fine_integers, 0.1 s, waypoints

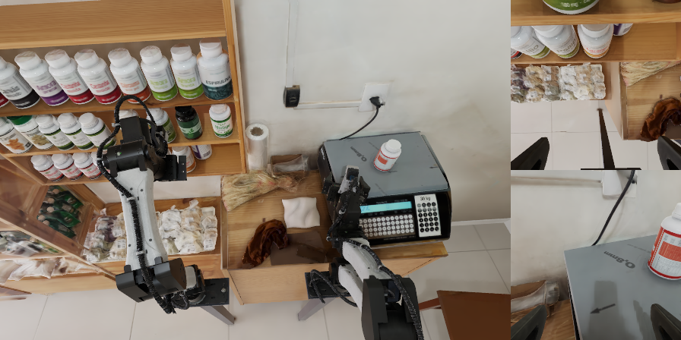R 304 -286 62, 94 -31 -15, -31 -95 3, 93. L 276 269 200, 44 -2 -90, -1 -100 1, 94. Camera -163 23 848, 55 -1 -83, -6 -100 -3
30352,-28628,6206,22064,-3122,18788,9308,27614,26899,19980,30463,-115,7056,9400

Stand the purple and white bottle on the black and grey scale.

30149,-25880,9171,21143,-3473,19710,9400,27610,26893,19989,30460,-116,7059,9400
